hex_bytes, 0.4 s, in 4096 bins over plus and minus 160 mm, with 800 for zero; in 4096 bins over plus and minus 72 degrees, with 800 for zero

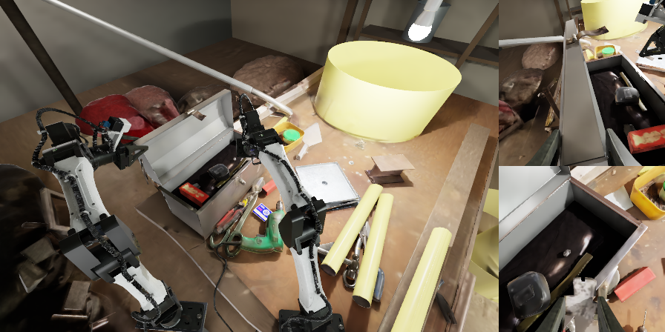R -3 571 609, -17 74 65, 98 11 14, 30. L -347 461 515, 59 30 75, 73 19 -66, 43. Camera 846, 1 74 68, 100 -1 0

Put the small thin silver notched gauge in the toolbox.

86961DC3A98F8D45B4D2A800800800800800800C97
